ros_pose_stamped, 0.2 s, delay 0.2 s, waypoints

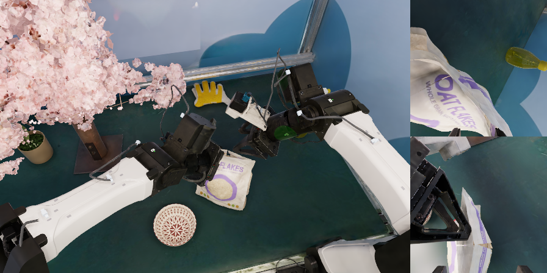R 285 -166 251, 35 61 -71, 86 -51 -1, 56. L 280 -108 194, 40 -59 -70, 49 -51 71, 28. Camera -98 11 807, 59 -14 -80, -22 -98 1
right_pose: {position: {x: 0.2846, y: -0.1658, z: 0.2513}, orientation: {x: -0.804, y: -0.458, z: -0.328, w: 0.191}}
right_gripper: {position: 0.0559}
left_pose: {position: {x: 0.2800, y: -0.1080, z: 0.1939}, orientation: {x: 0.865, y: 0.322, z: 0.092, w: 0.374}}
left_gripper: {position: 0.0279}

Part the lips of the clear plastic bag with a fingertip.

right_pose: {position: {x: 0.2827, y: -0.1653, z: 0.2333}, orientation: {x: -0.820, y: -0.447, z: -0.304, w: 0.190}}
right_gripper: {position: 0.0412}
left_pose: {position: {x: 0.2768, y: -0.1078, z: 0.1973}, orientation: {x: 0.865, y: 0.320, z: 0.085, w: 0.376}}
left_gripper: {position: 0.0282}
